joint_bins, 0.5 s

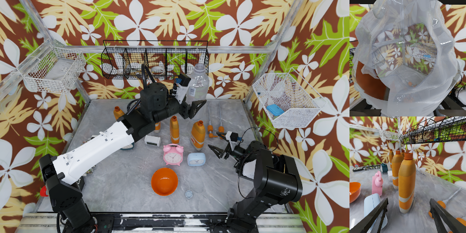R joints -21 101 24 73 -76 -5, 340 -260 137, 57 82 -3, 82 -57 1, 84. L joints -49 106 106 -6 6 1, 368 -140 410, 57 -82 -10, -82 -57 0, 73. Camera -44 -58 800, 63 0 -78, 0 -100 0

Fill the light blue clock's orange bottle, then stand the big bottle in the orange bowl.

138 133 134 128 138 130 230 126 131 131 120 124 122 164
